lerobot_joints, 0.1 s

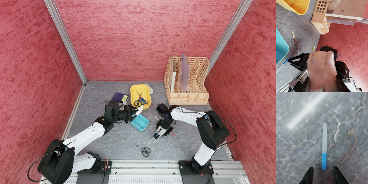R joints 34 101 58 -51 -15 -105, 206 -118 29, -19 17 -97, 67 75 0, 32. L joints -29 70 36 12 33 -89, 277 50 207, 41 -86 -31, 31 -19 93, 37. Camera -125 58 885, 64 -1 -77, 0 -100 2
{"right_j1.pos": 33.6, "right_j2.pos": 101.1, "right_j3.pos": 58.5, "right_j4.pos": -51.2, "right_j5.pos": -14.7, "right_j6.pos": -105.1, "right_grip.pos": 35, "left_j1.pos": -28.5, "left_j2.pos": 69.7, "left_j3.pos": 35.8, "left_j4.pos": 12.3, "left_j5.pos": 33.5, "left_j6.pos": -88.5, "left_grip.pos": 40}

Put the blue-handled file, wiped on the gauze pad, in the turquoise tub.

{"right_j1.pos": 33.8, "right_j2.pos": 102.6, "right_j3.pos": 56.5, "right_j4.pos": -48.0, "right_j5.pos": -14.5, "right_j6.pos": -103.9, "right_grip.pos": 35, "left_j1.pos": -28.5, "left_j2.pos": 69.7, "left_j3.pos": 35.8, "left_j4.pos": 12.3, "left_j5.pos": 33.5, "left_j6.pos": -88.5, "left_grip.pos": 0}
